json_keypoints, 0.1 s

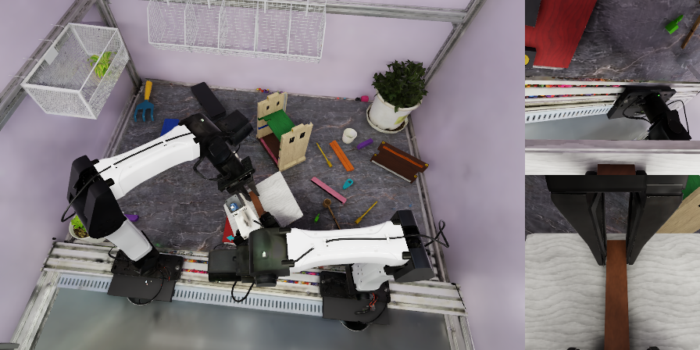R 90 -13 236, 76 12 -64, 46 -80 39, 36. L 175 14 199, -26 -55 -79, 45 -80 40, 18. Camera -160 -30 888, 50 3 -87, 10 -100 2
{"right": {"points": [-1.0, -27.2, 313.3, 77.0, 9.0, 225.1, 102.5, -35.5, 247.0]}, "left": {"points": [206.4, 79.2, 294.5, 183.4, -1.5, 206.8, 166.4, 28.6, 191.6]}}

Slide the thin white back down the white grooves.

{"right": {"points": [15.0, -24.9, 301.9, 93.3, 10.2, 213.4, 118.8, -34.7, 236.1]}, "left": {"points": [206.4, 79.2, 294.5, 179.4, 5.5, 203.2, 170.4, 21.5, 195.2]}}
